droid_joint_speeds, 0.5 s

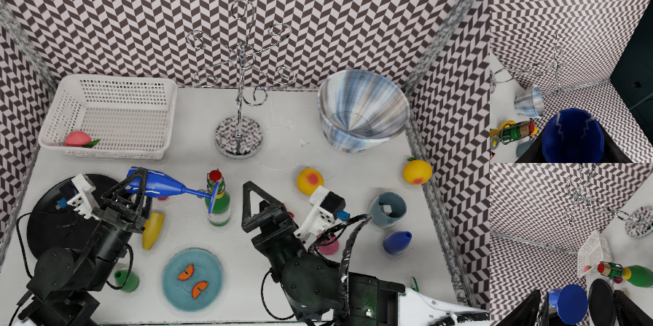R joints 76 60 54 -5 54 79, 208 -39 337, 92 37 -14, 1 -36 -93, 80. L joints -36 35 22 27 -9 -81, 253 158 321, 87 -43 23, -25 0 97, 47. Camera -12 4 851, 49 -4 -87, -2 -100 3

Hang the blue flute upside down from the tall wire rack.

[0.18, 0.24, -0.04, 0.47, 0.17, 0.13, 0.16, 0.02, 0.00, -0.01, 0.02, 0.02, 0.00, 0.97]
